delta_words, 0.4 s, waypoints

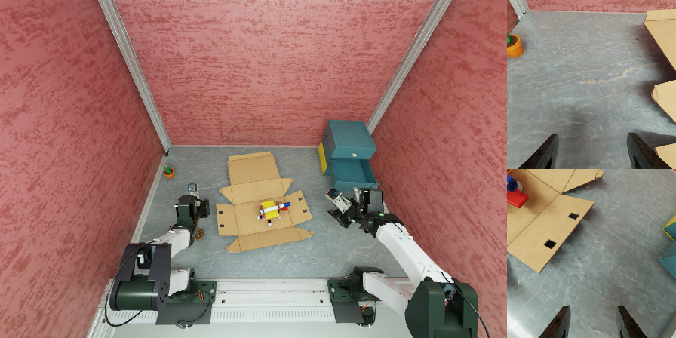R 345 753 409, -31 75 59, 71 -24 67, 40. L -228 788 463, -4 53 85, 100 -1 5, 66. Camera 869, 1 77 64, 100 -2 0

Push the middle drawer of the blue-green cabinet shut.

R right 35 up 8 away 11 tipaway 9 cw 9 tipleft 5 open 1 L left 44 up 28 away 49 tipaway 7 cw 2 tipleft 1 open 1
